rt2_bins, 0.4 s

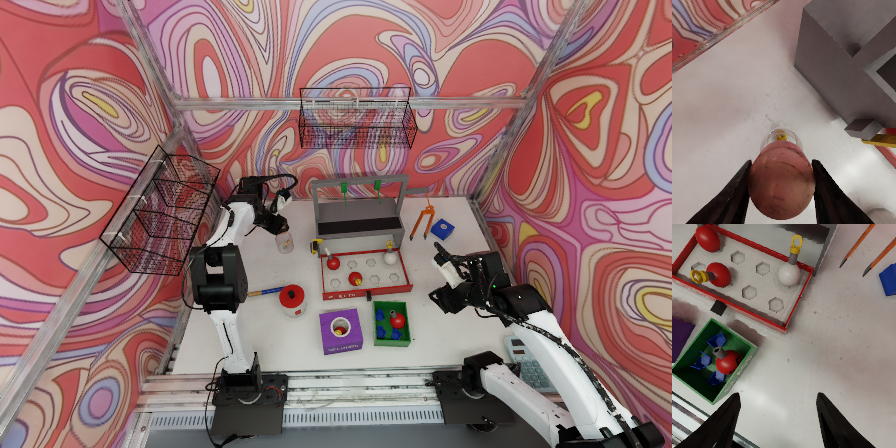R 206 -231 175, 49 27 -83, 49 -87 1, 64. L 485 258 145, 42 -31 -85, -60 -80 -1, 51. Camera -140 69 891, 64 -1 -77, -2 -100 -1

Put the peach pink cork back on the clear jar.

0 128 128 128 128 128 128 83 133 126 119 129 128 127 122
